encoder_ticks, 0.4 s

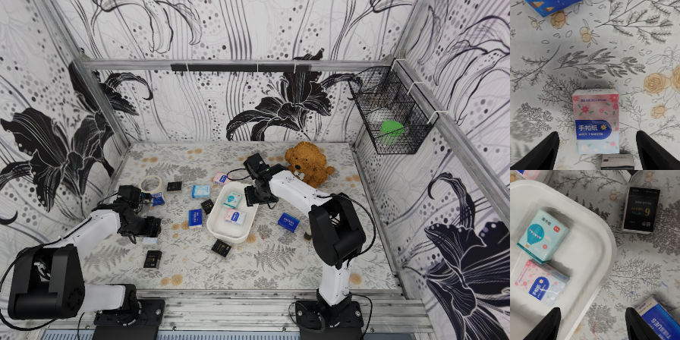R joints 32 105 80 -46 3 19, 354 -92 109, 30 13 -94, 23 -97 -7, 63. L joints 2 77 40 -39 2 4, 253 310 57, 27 0 -96, -4 -100 -1, 75. Camera -142 -84 888, 63 1 -77, 1 -100 0
2412,3245,2963,1519,2080,2268,63,2066,2920,2507,1606,2070,2089,75

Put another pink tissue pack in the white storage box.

2374,3145,2869,1526,2057,2090,65,2066,2922,2509,1609,2071,2090,76
